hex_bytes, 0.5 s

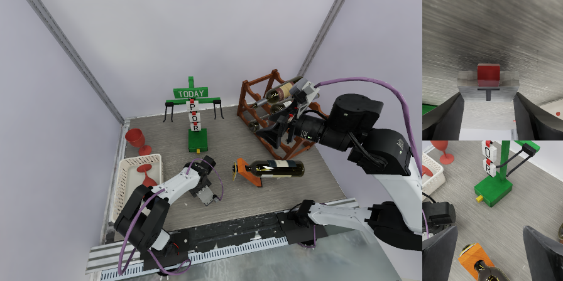R 164 382 303, -74 27 62, 64 0 76, 69. L -100 792 277, -14 98 16, -78 0 -63, 50. Camera 824, 0 84 54, 100 1 0

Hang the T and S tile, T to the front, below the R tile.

80080080080080080034572B79D82C9A277A463850
